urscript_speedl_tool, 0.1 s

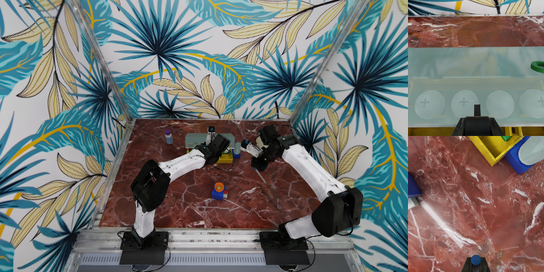R 245 719 398, -23 96 18, 66 2 75, 7. L 41 739 522, -1 64 77, 100 1 0, 20. Camera 889, 1 78 62, 100 -1 0

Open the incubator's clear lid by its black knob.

speedl(in_tool([-0.073, 0.003, 0.070, -0.01, -0.40, 0.00]), a=5) # right
rq_move(246) # right
speedl(in_tool([0.052, 0.000, 0.027, 0.00, 0.00, 0.00]), a=5) # left
rq_move(209) # left
